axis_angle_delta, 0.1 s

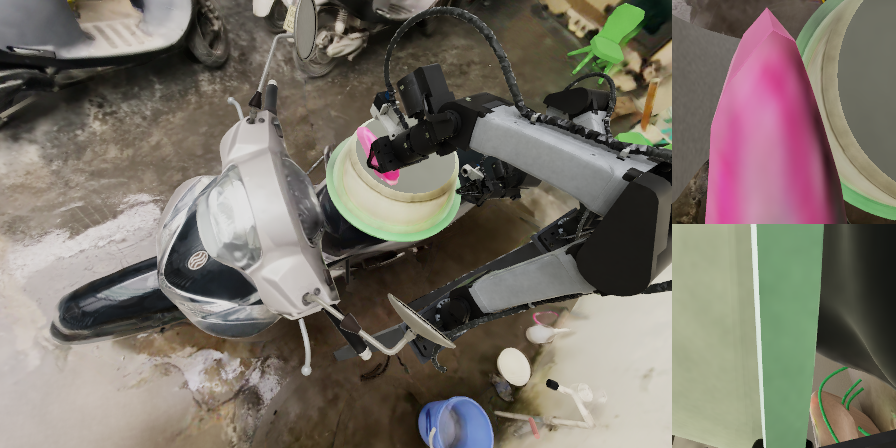R 265 -169 844, 42 88 -22, -14 -18 -97, 16. L 347 219 1106, 39 -3 -92, -7 -100 0, 48. Camera 96 627 1621, 27 -41 -87, -50 -83 23

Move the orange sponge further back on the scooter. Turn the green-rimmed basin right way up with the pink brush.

right position: 0.1 0.0 0.8; rotation: -0.82 -0.57 0.07 1.2; gripper: 0.0
left position: 0.0 0.0 0.0; rotation: -0.03 -1.00 -0.08 0.1; gripper: 4.6
